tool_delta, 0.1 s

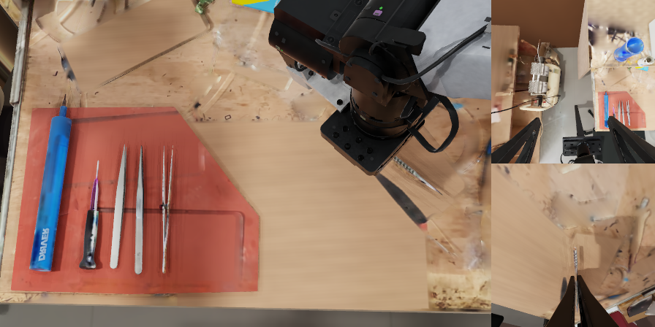R 90 674 235, 5 100 1, 70 -5 72, 7. L -429 395 281, 1 88 48, 100 0 -3, 95. Camera 702, -6 95 30, 100 7 0

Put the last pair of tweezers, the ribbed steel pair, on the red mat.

R506496478503505500495 L500500500
